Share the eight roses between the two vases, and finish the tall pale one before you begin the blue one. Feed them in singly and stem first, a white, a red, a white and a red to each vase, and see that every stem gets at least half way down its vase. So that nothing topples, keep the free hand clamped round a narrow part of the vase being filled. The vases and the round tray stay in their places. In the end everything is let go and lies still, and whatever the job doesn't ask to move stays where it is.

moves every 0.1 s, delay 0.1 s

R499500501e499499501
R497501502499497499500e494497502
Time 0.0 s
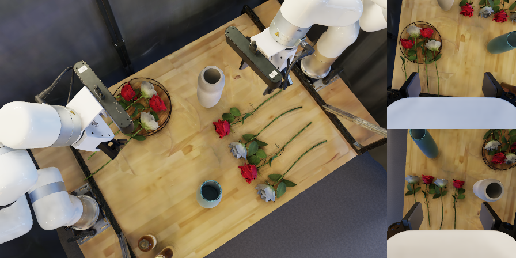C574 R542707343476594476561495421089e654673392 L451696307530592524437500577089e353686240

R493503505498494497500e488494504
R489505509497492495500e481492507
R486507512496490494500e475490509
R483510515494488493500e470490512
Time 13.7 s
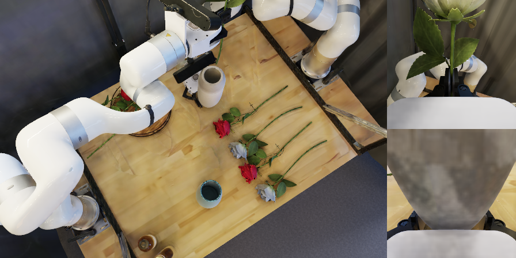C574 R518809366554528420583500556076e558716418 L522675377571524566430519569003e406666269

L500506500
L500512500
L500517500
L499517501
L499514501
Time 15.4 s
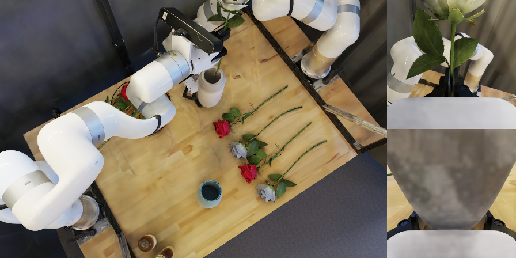C574 R518809366554528420583500556076e558716418 L524697377570525567429514569003e413667271

L505515498501500503498
L504516499501500503498
L505515499501500503498
L503515500501500503498
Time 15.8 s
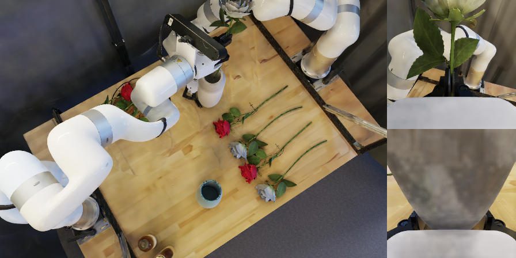C574 R518809366554528420583500556076e558716418 L526703376569527568428510569003e417668271

L503514499501500502498
L501515500501500502498
L502516499501500503498
L501516500501500503498
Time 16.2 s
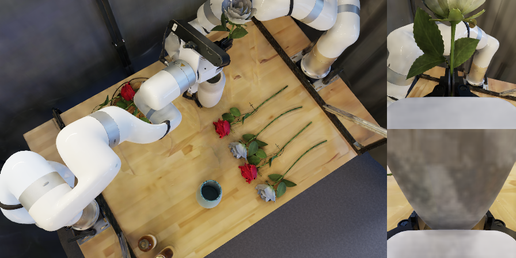C574 R518809366554528420583500556076e558716418 L527708376568528568428507569003e420668271

L502516499
L501517500501500502498
L502517499501500503498
L502515499501500503498
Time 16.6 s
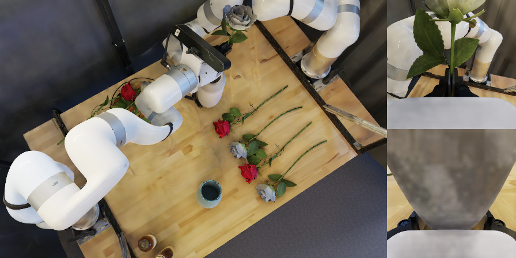C574 R518809366554528420583500556076e558716418 L527714376567529568428504569003e423669271

L501514499
L499515499501500502498
L498517499
L499516498500500502498
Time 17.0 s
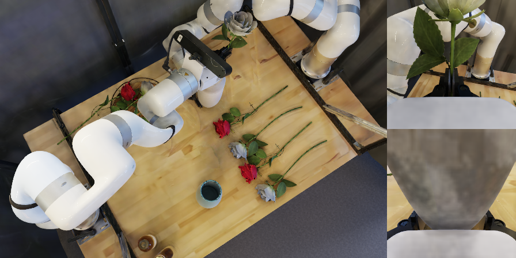C574 R518809366554528420583500556076e558716418 L527720375567529569428501570003e427671271

L499517499
L500515498501500502498
L500517498
L500515498
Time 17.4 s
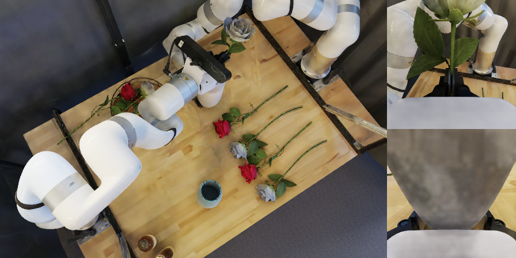C574 R518809366554528420583500556076e558716418 L527726374566530569428499569003e429672271

L498515499500500502498
L498515498
L499515497
L499516498501499501498
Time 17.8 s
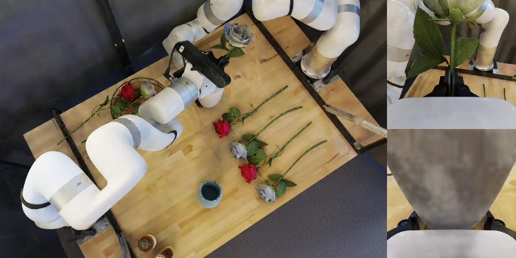C574 R518809366554528420583500556076e558716418 L527731374566531569428498569003e432673271

L499515498
L499515497
L498513498500500501498
L498512499
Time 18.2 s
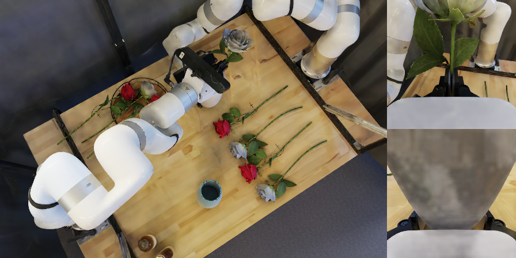C574 R518809366554528420583500556076e558716418 L526736373565530570428496569003e436675271

L499510499
L499508499
L499507499
L499507499500500501498
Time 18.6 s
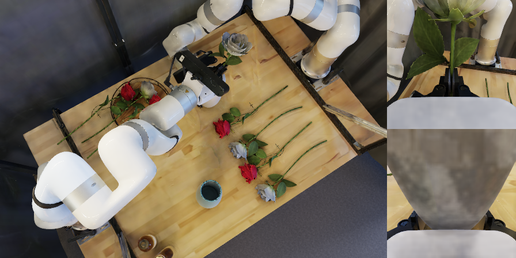C574 R518809366554528420583500556076e558716418 L526739373565530570428496569003e437676271

L499507499
L499506498
L499506499
L499506499
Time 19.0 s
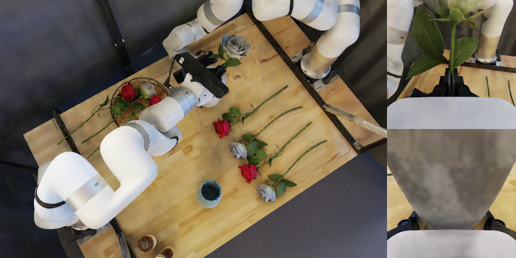C574 R518809366554528420583500556076e558716418 L526742372565531570428495569003e439676272

L500505499
L500504499
L499504500
L499504500
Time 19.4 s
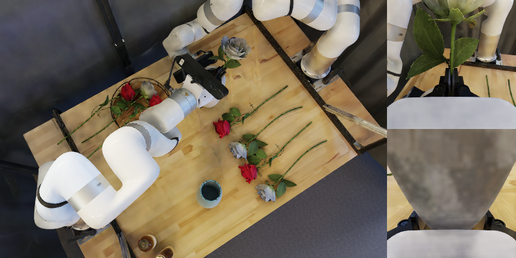C574 R518809366554528420583500556076e558716418 L526743372565531570428495569003e440677272

L499504499
L500503499
L500504499
L500504499
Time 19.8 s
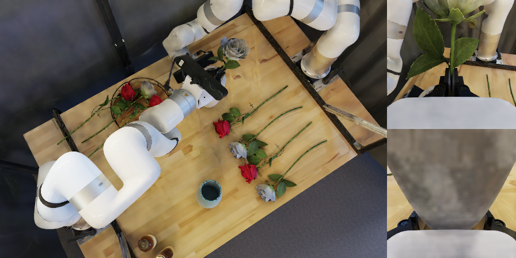C574 R518809366554528420583500556076e558716418 L525744372565531570428495569003e440677272

L499504500
L499503500
L499503499
L500504499
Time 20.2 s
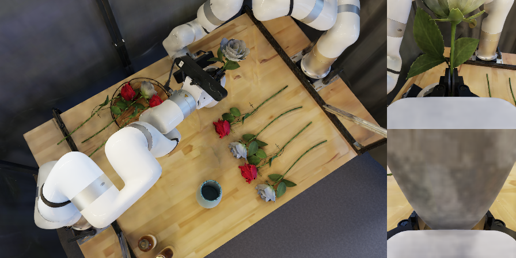C574 R518809366554528420583500556076e558716418 L525745372565531570428495569003e441678272

L500503500
hold
hold
hold
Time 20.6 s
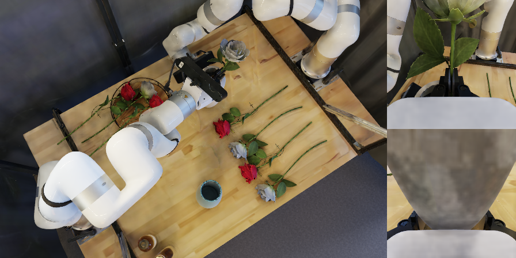C574 R518809366554528420583500556076e558716418 L525746371564531570428495569003e441678272

hold
L500500500500500500520
L500500500500500500520
L500500500500500500516
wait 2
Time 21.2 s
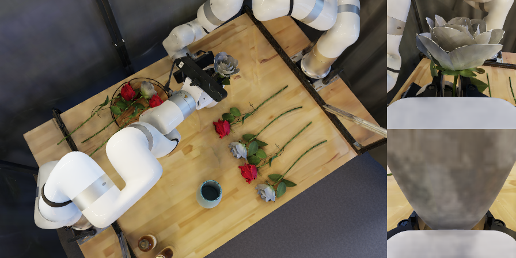C574 R518809366554528420583500556076e558716418 L525746371564531570428495569021e441678272

hold
hold
hold
hold
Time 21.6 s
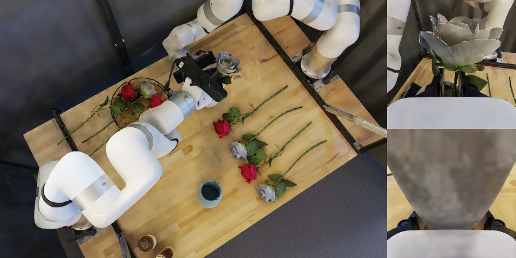C574 R518809366554528420583500556076e558716418 L525746371564531570428495569021e441678272

hold
hold
hold
hold
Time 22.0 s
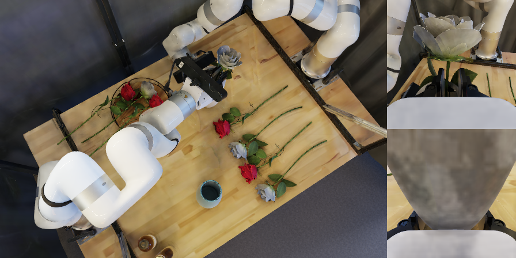C574 R518809366554528420583500556076e558716418 L525746371564531570428495569021e441678272

hold
L496497495e493496498
L484490482500500499500e478486495
L471485465499500498500e458477492
L460487454e444474492
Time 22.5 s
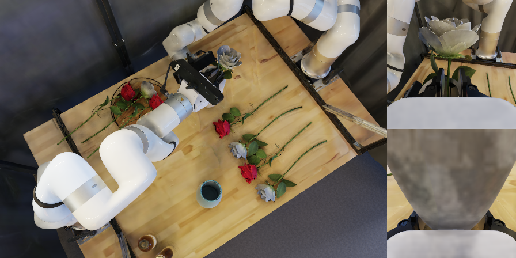C574 R518809366554528420583500556076e558716418 L519743365564530571427495568021e432674271

L457492450e439478494
L460498455499501501500e445485496
L475501467e462492497
L492500482e483497498
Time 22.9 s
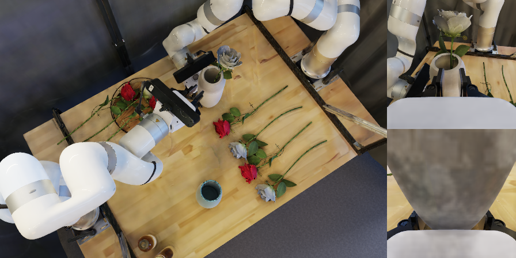C574 R518809366554528420583500556076e558716418 L503740349564531570428495569021e414667269

L498501495
hold
hold
hold
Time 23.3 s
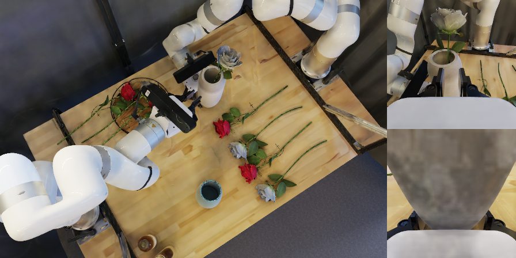C574 R518809366554528420583500556076e558716418 L503741348565531570428495569021e411666268

hold
L499502501e499500500
L498506504498500502500e498500500
L494512509496499505500e496500501
L491516513495498507500e496499501
L488521516493498508500e496500501
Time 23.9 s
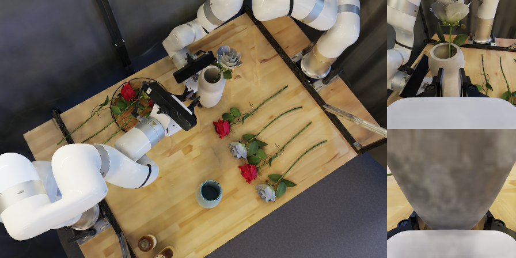C574 R518809366554528420583500556076e558716418 L501746350562539568428493569021e411666269

L485525517492498509500e496500501
L480527518491498511500e495499501
L477530516489498512500e494499501
L475530514488498512500e494499500
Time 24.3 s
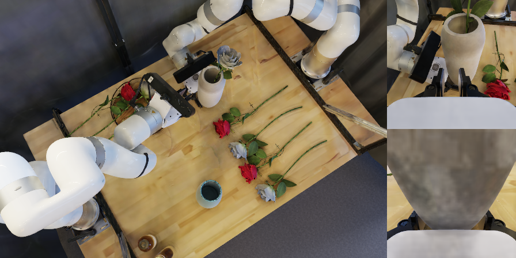C574 R518809366554528420583500556076e558716418 L493759357551559563427491568021e409666269

L472532511487499512500e495499500
L468531509486499512500e494499500
L463530506485499512500e494499499
L465526500484500511500e493499498
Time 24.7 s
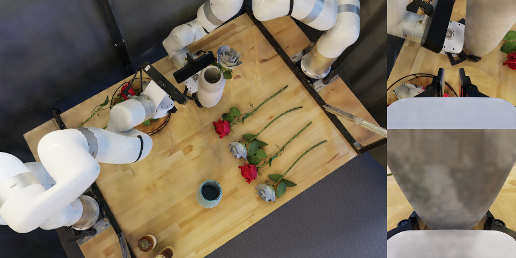C574 R518809366554528420583500556076e558716418 L478774360537579548428492569021e407666269

L462525496484500511500e493499498
L462522492485501510500e494499498
L461519489484500509500e495500498
L460515488484499508500e496499497
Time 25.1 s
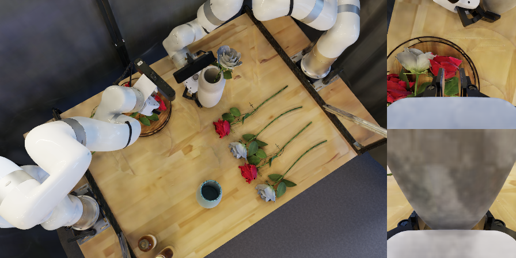C574 R518809366554528420583500556076e558716418 L460785356523594525429499570021e404666269

L464511485485500507500e496500497
L468508483486501506500e497500497
L469505484487500505500e497500497
L473502485489500504500e498500497
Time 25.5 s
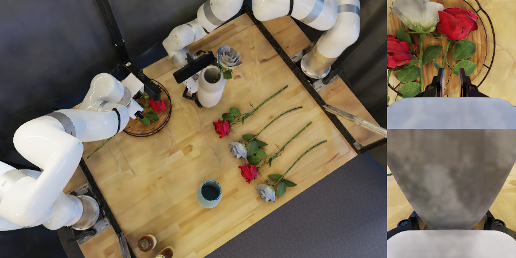C574 R518809366554528420583500556076e558716418 L445789349514599503429508570021e403666268

L478500487491500503500e498500497
L483499488492500503500e499500498
L488499491494500502500e499500499
L493499496497500500500e499500499
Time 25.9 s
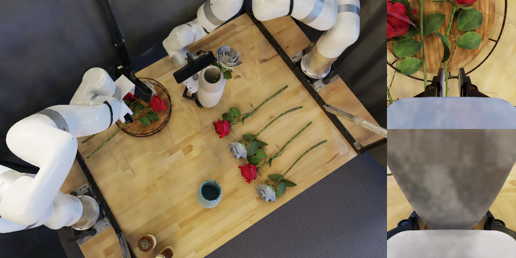C574 R518809366554528420583500556076e558716418 L437790343510599491428513568021e402665267

L497499499e500500500
hold
hold
hold
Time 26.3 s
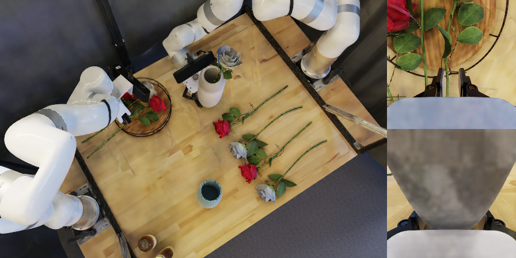C574 R518809366554528420583500556076e558716418 L437789343510599490428514568021e402665267

hold
L500506500500500500506
L500511500500500500506
L500514499
L500513499
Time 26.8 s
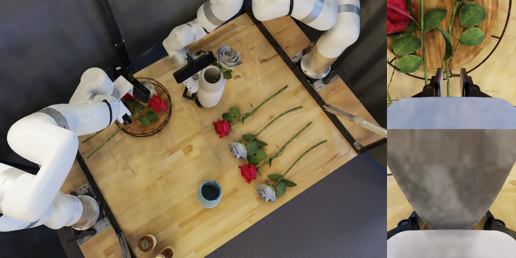C574 R518809366554528420583500556076e558716418 L437793344511599491428514568027e403666269

L500511499
L500510498
L500508499
L499507499
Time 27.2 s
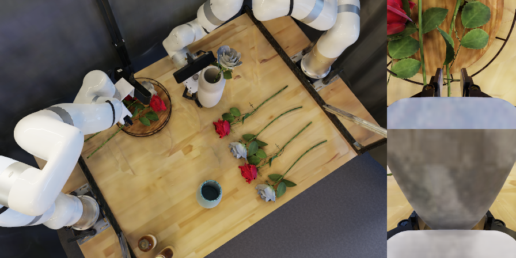C574 R518809366554528420583500556076e558716418 L437796343511599491428514568027e405666272

L500507499
L500507499
L500507499
L500506499
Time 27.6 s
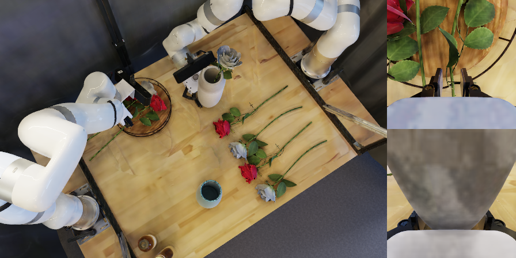C574 R518809366554528420583500556076e558716418 L437799343511599491428514568027e406666273

L500505499
L500505499
L500504499
L500504499
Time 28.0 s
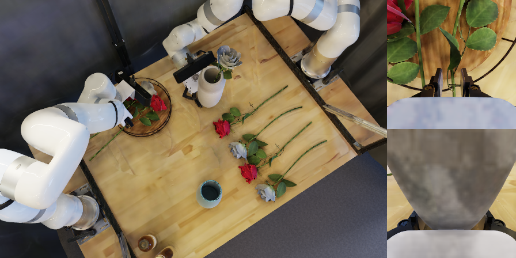C574 R518809366554528420583500556076e558716418 L436801343510599491428514568027e407667275

L501504500
L501504500
L501503500
L500503500
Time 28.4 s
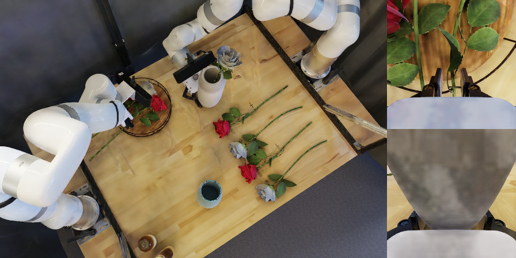C574 R518809366554528420583500556076e558716418 L436802343510599490428514568027e408667276

L500503500
L501503499
L501503499
L500503499
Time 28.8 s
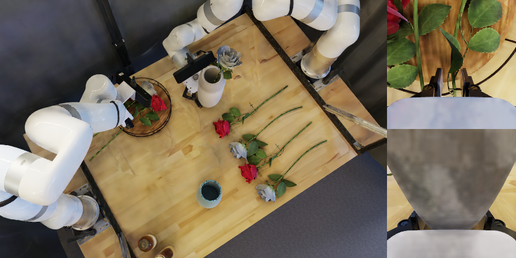C574 R518809366554528420583500556076e558716418 L437803343510599491428514568027e408667277

L500504500
L500503500
hold
hold
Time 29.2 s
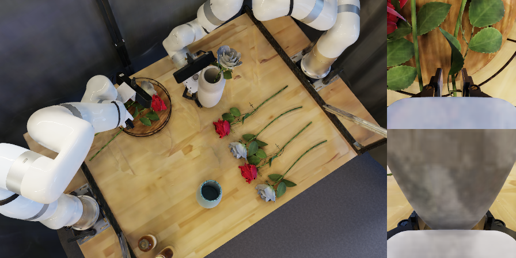C574 R518809366554528420583500556076e558716418 L436804343510599490428514568027e409667277

hold
hold
L500500500500500500472
L500500500500500500472
L500500500500500500482
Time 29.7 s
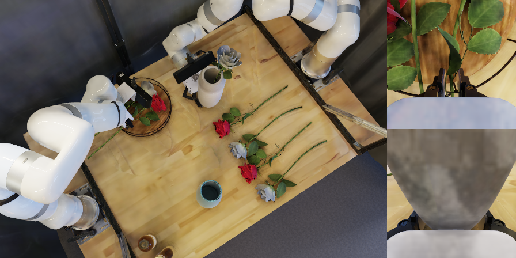C574 R518809366554528420583500556076e558716418 L437804343510599490428514568018e409667277

L500500500500500500482
L500500500500500500482
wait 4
L500494500
L500488500
L501485501
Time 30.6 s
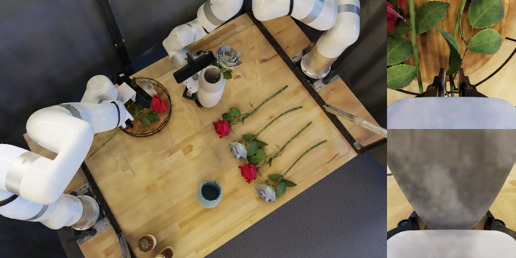C574 R518809366554528420583500556076e558716418 L437802343510599490428514568018e408667276

L500484502
L500489502
L500489502
L499487500
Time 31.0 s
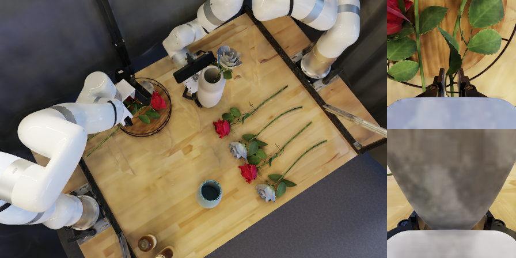C574 R518809366554528420583500556076e558716418 L437797343510599490428514568018e405666272

L500484501
L500484502
L500490502
L500496501
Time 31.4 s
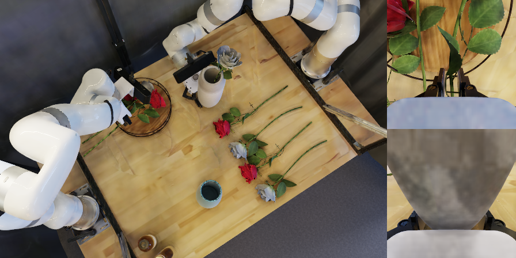C574 R518809366554528420583500556076e558716418 L437792343510599490428514568018e403666269

hold
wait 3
L511491508505502498490e497499495
L542464524518508493490e489499481
L579426535532514485490e477499467
